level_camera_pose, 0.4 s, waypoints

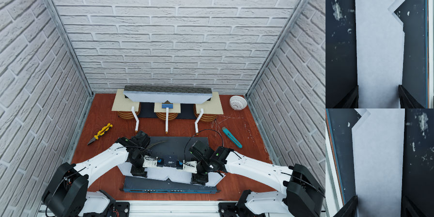R 153 820 256, -31 95 0, 12 4 99, 67. L -70 820 281, 31 95 -7, -11 -4 -99, 59. Camera 890, 1 78 63, 100 -1 0
R538705314469595500512504599067 L482705320531595493489496401059

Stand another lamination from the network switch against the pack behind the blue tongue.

R538705314469595500512503599063 L482705320531595494489497401042
